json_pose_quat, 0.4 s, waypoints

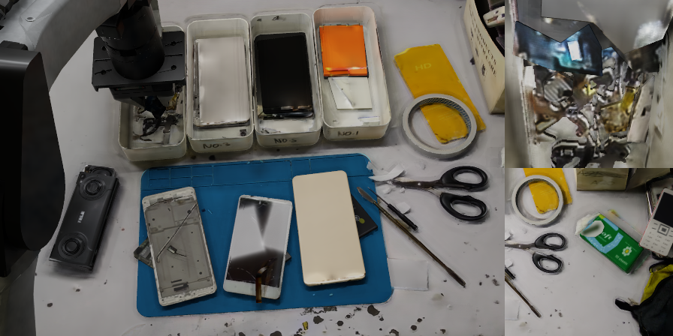R 272 -277 322, 48 0 -87, 0 -100 0, 93. L 443 159 56, 8 0 -100, 7 -100 0, 26. Camera -4 5 704, 48 4 -88, 1 -100 -4
{"right": {"position": [0.272, -0.277, 0.322], "rotation": [0.001, 0.968, 0.001, 0.250], "gripper": 0.093}, "left": {"position": [0.443, 0.159, 0.056], "rotation": [0.000, 0.999, 0.033, 0.039], "gripper": 0.026}}

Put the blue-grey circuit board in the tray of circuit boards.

{"left": {"position": [0.440, 0.162, 0.026], "rotation": [-0.005, 0.999, 0.036, 0.020], "gripper": 0.012}}
